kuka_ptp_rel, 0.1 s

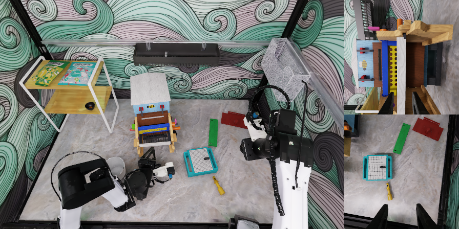R joints -13 64 80 -78 -12 -21, 234 -326 287, 52 9 -85, 18 -98 0, 39. L joints -60 114 29 84 -50 89, 304 26 133, 98 -18 0, 0 0 -100, 26. Camera -124 -68 885, 65 1 -76, 1 -100 0

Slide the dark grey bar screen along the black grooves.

R: GRIP(38.7)
L: PTP_REL {A1 -0.07, A2 -0.10, A3 0.05, A4 -0.28, A5 -0.07, A6 -0.38}
L: GRIP(22.1)
